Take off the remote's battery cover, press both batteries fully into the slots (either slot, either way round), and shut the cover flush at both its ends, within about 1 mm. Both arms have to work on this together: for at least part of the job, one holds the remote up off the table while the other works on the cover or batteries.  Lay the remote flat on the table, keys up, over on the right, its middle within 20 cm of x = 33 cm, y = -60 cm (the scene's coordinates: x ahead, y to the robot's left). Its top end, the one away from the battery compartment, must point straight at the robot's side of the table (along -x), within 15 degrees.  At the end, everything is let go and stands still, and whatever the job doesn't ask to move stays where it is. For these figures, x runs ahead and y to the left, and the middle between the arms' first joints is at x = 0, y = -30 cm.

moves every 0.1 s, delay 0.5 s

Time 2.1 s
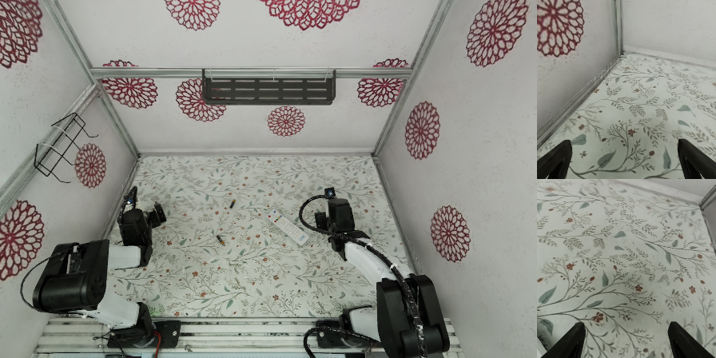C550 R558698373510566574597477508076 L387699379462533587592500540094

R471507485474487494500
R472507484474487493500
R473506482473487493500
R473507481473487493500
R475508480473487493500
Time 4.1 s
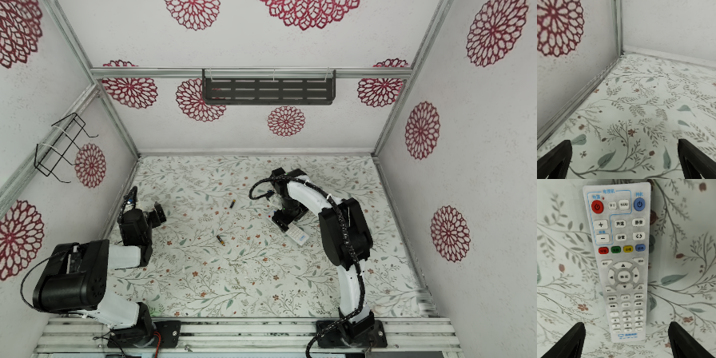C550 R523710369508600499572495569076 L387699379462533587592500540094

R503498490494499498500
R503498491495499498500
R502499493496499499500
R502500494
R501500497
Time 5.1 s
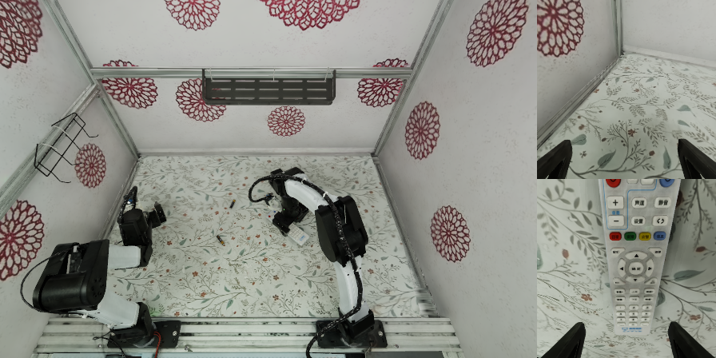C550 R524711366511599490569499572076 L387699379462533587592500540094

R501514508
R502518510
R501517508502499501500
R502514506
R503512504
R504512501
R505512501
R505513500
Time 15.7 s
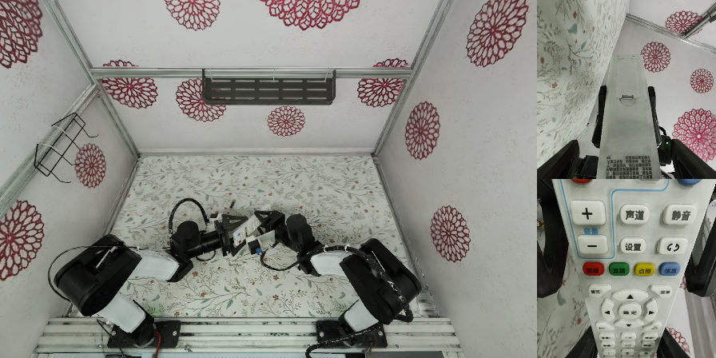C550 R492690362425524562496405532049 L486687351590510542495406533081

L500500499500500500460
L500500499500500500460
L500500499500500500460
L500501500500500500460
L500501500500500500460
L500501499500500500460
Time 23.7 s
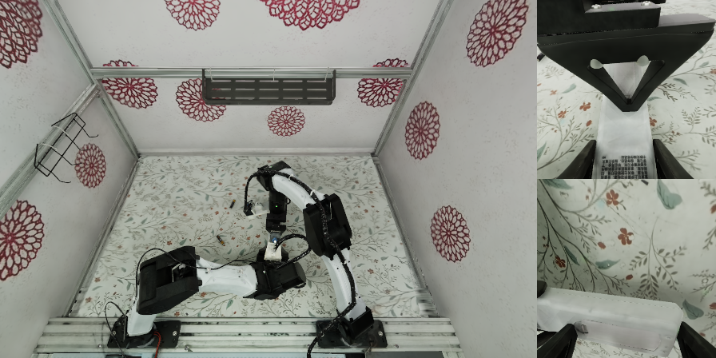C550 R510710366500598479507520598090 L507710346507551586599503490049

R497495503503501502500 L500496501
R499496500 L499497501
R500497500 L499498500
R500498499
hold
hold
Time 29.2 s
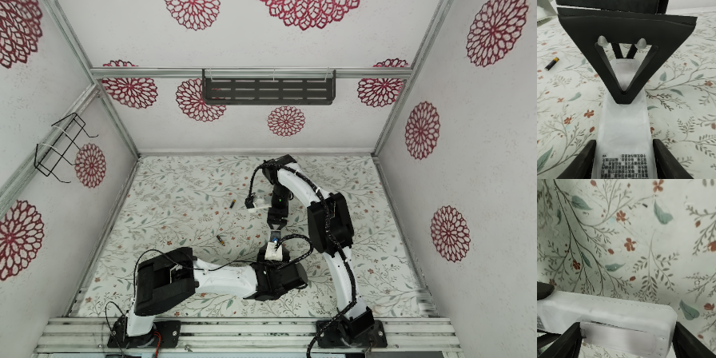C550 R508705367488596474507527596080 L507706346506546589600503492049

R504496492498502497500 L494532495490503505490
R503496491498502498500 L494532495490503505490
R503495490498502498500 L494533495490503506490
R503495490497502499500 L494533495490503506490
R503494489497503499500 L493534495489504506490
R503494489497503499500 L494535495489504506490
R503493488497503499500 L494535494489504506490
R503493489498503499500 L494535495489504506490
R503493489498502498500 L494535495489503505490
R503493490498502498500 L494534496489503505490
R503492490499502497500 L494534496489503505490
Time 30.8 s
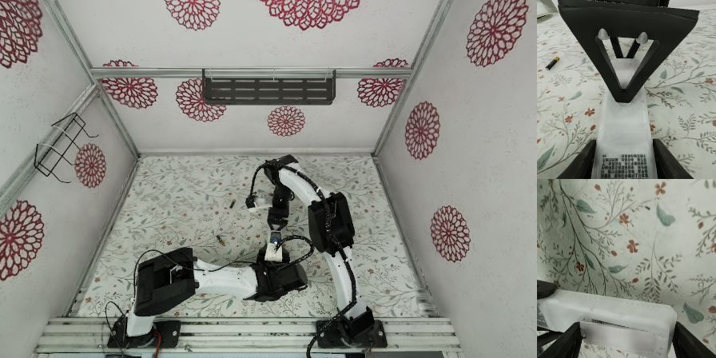C550 R508705366485595472507529595080 L507706345506546588600504491049

R503491491 L494534496489503505490
R504491491498503500500 L494535496489503505490
R504490491498503500500 L494535495489503505490
R504490491 L494535495489503505490
R504491491 L494535496489503505490
R504491491 L494535496489503505490
R504491491 L494535495489503505490
R504491491 L494535496489503505490
R504491491 L494535496489503505490
R504491491 L493535496489503505490
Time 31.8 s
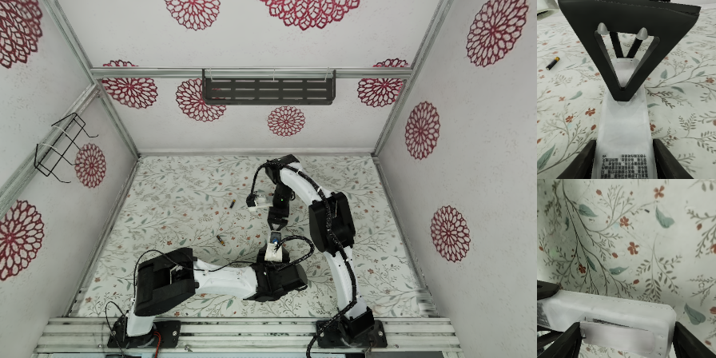C550 R508705366482594471508531595080 L507706345506546588600504491049

R504491491 L493535496489503505490
R504495495496498495500 L497522500493502501490
R503498500492496492500 L501508505497500497490
R504504501494496492500 L501509505497500497490
R506510497493496491500 L502513501494502498490
R511512491493497491500 L506515496493504499490
R512512490493497491500 L506515495493504499490
R512511490494497491500 L506515495493504499490
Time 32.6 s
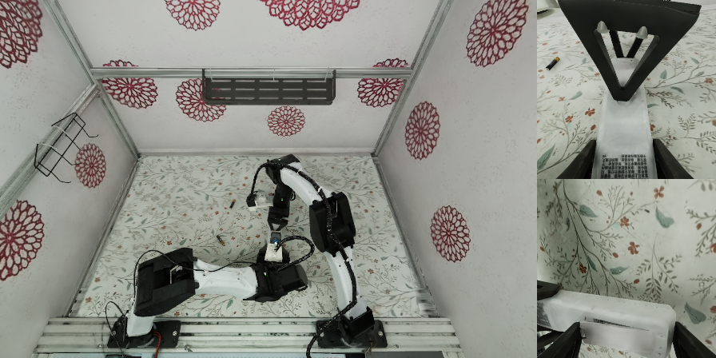C550 R508704366482594471508531595081 L507705345505545589600504492049

R512511490494497491500 L507515495494504499490
R513511490494497491500 L506514495494504499490
R512510490494497491500 L506513496495504499490
R512507491495497492500 L505511497496503500490
R511503492496497493500 L505508498497503500490
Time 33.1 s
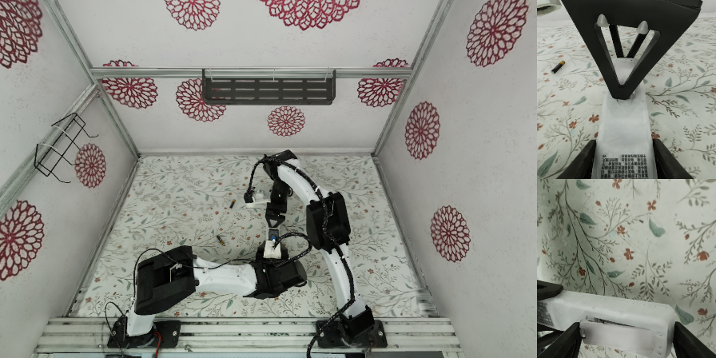C550 R506703369482594471507531595081 L506705348503544590600503495049

R510499492497497494500 L504505499
R509497492497498495500 L502504499
R507497492497498496500 L501503499
R506497491497498497500 L500503499
R505497491497498497500 L499503498499501503490
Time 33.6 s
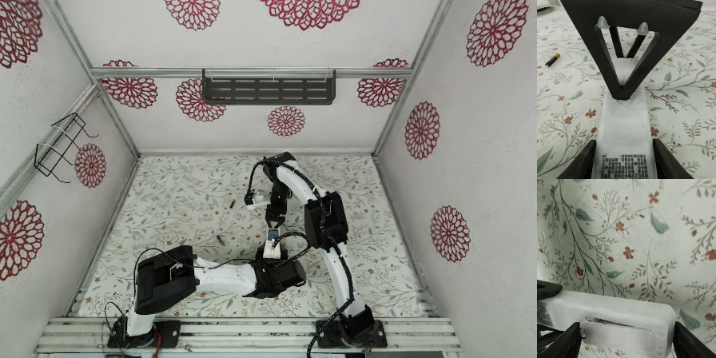C550 R506706368484593468508534594081 L506707347505547588600501494049

R504497491497499498500 L498503498499501503490
R504496491496499498500 L498503498
R504496491496499498500 L498503498
R504496491496500499500 L498503498
R504496491496500499500 L498503498
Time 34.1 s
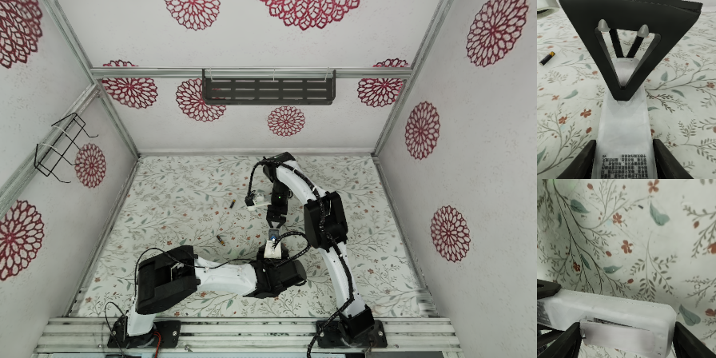C550 R508706368488594468508533594081 L507707347507548588600499493049

R504496491496500499514 L498503499
R504496491496500499508 L499503499
R504496492496500498500 L498501499
R510497495497502496500 L493489506506495499490
R513497497497502496500 L492482509508494497490
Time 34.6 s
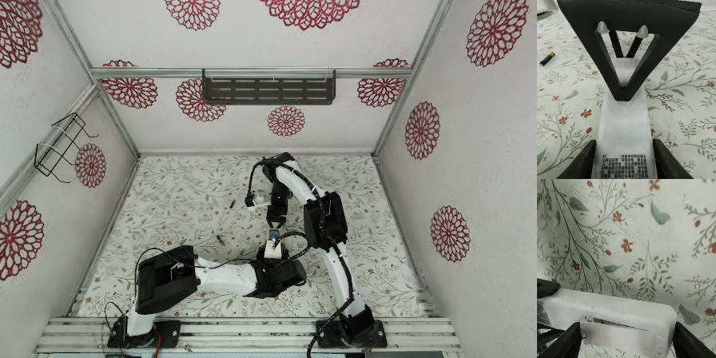C550 R508706368488594468508533594081 L507707347507548588600499493049

R513497497497503496500 L493482509508494497490
R513497497497502496500 L494481509508494497490
R511489497504501493500 L496480509508494496490
R509481497511499490500 L497481508507495496490
R507474497517498488500 L498484507506496496490
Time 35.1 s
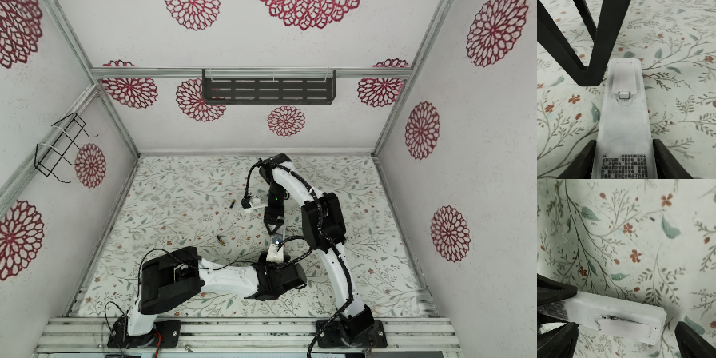C550 R505706366487593467504534594089 L509713344511556582599503485049

R504472501521497488500 L499487505504497497490
R500484505516519487460 L499492503502498498490
R499498510510543487460 L500498501
R498508513506563487472
R498512514505573487492
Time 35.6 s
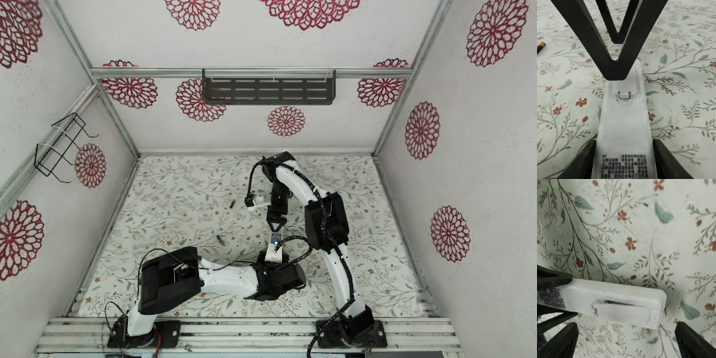C550 R509703367491595471507529595089 L507711345508552585599503489049

R496511514505578488500
R495511514505580488500
R494510514505581488500
R494510514506581488500
R493511509507559492500
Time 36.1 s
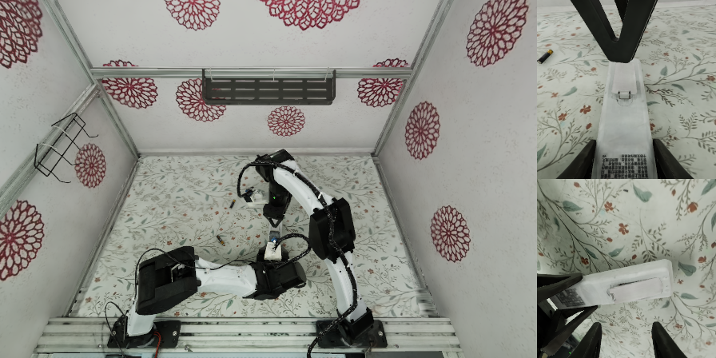C550 R510694364500598483543516589044 L507709346507549587600501491049

R492511504508537496500
R491510503510519499500
R487506510514510503500 L500502500
R482505517517505505500
R480508522518502506500 L500502500
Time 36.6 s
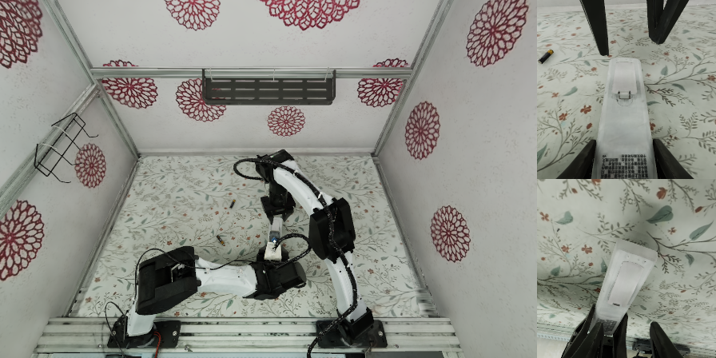C550 R510695364502598481598502519042 L507709346507549587600501491049

R478510526519501507500
R478511528519500507500
R477511531519500508500
R477510534519500508500
R477510535518500508500 L501502499
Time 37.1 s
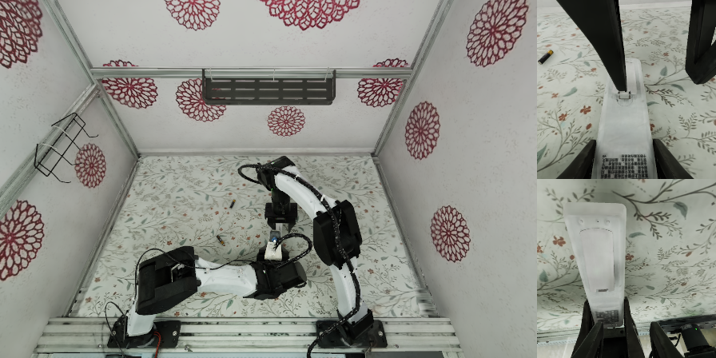C550 R514695354507597475600492495042 L507708346507549587600501491049

R478509535517500508500 L501502499
R478509534517500508500 L501502499
R478509535517500508500
R478509533516499508500
R479507531515499508500
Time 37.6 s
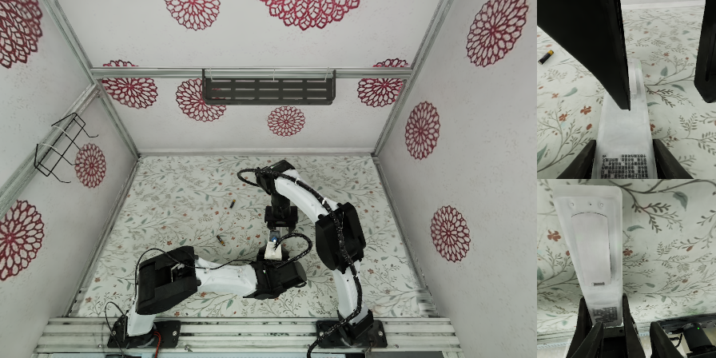C550 R514695352507597477599491495042 L507708346507549587600501491049

R482506528513500508500
R484505525512500507500
R486504522510500507500
R488502518508500506500
R490500514506500505500
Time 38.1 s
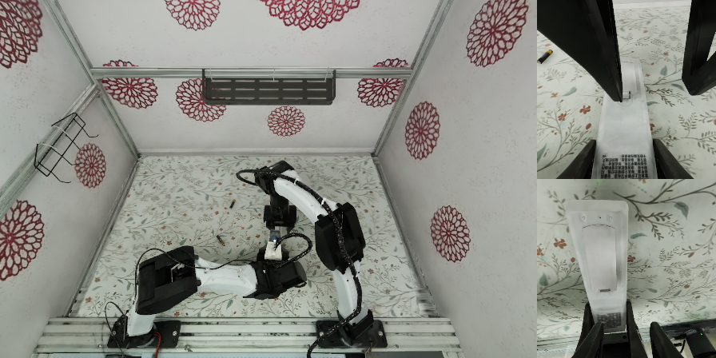C550 R513696354507598481600492494042 L507708346507549587600501491049

R493500510504500503500
R495499506503500502500
R497499504
R499499502
hold
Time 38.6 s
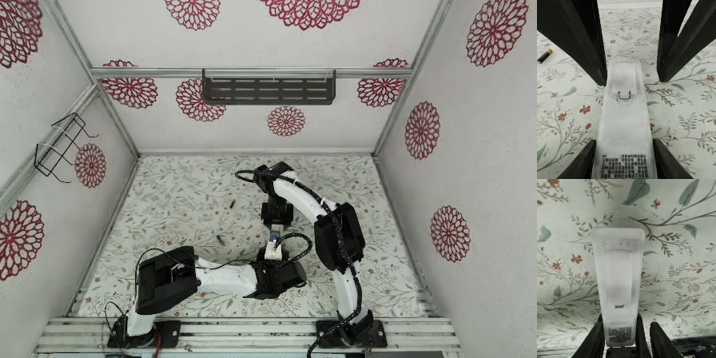C550 R510698359502599489600497494042 L507708346507549587600501491049

hold
hold
R500505501499500501500
R500509502498501501500
R500513503497501502500
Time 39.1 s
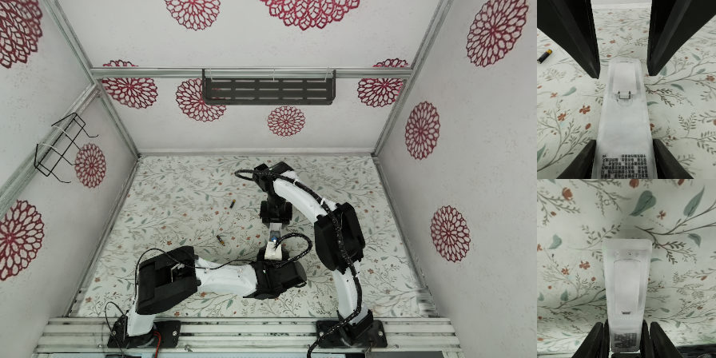C550 R509698360501600491600499494042 L507708346508549587600501491049

R500515502496501501500
R501518501495501501500
R502521499494501501500
R502524498493501501500
R502526498492501501500
R501524498493501501500
R501521498493500500500
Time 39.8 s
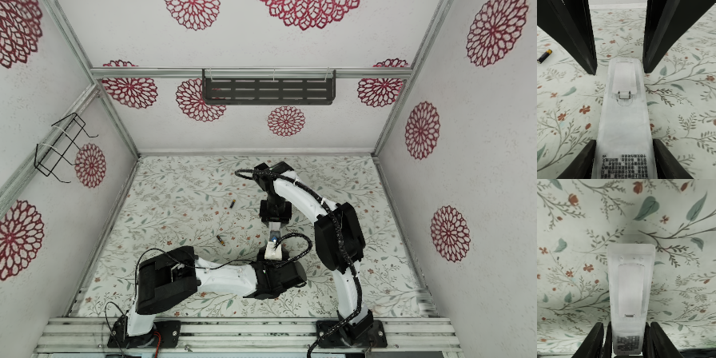C550 R508698362499600493600500493042 L507708346508549587600501491049

R501519497494500499500
R502517497494500499500
R502516497495500499500
R501516497495500500500
R502514497495500499500
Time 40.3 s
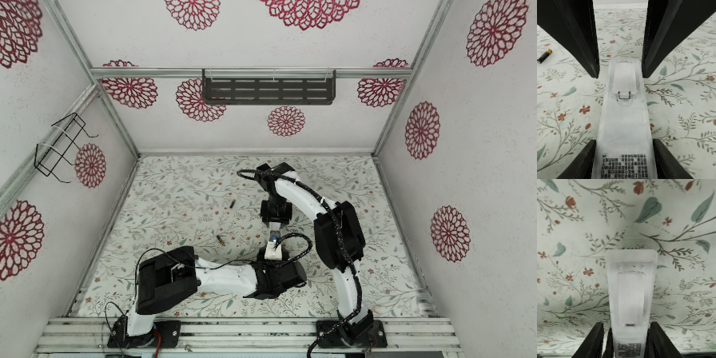C550 R508701362497600491600502492042 L507708346508549587600501491049

R502510498496499500500
R501504499
hold
hold
hold
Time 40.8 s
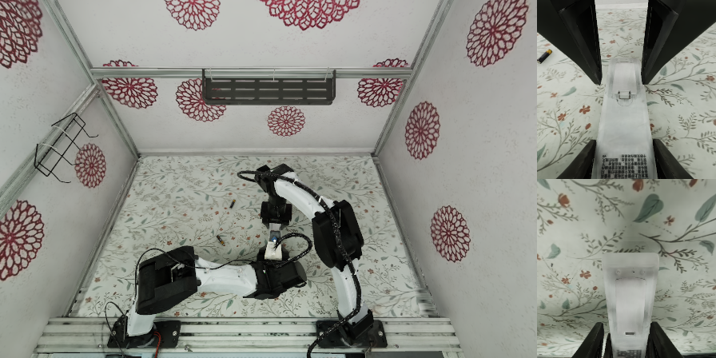C550 R508703362498599489600501491042 L507708346508549587600501491049

hold
hold
hold
hold
hold
